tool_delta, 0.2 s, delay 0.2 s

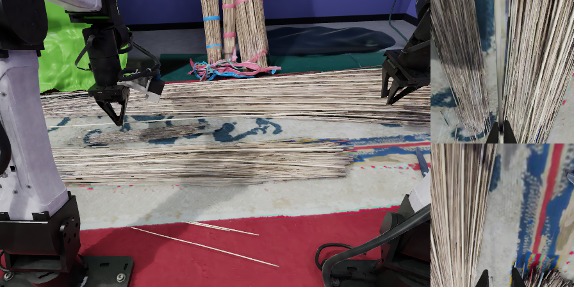R 391 322 521, -3 99 16, 11 16 -98, 18. L -228 355 491, 2 98 -19, 8 -19 -98, 3. Camera 432, -1 66 75, 100 2 0

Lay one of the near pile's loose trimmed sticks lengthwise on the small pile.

R500500500500500500501 L499499507498500501497
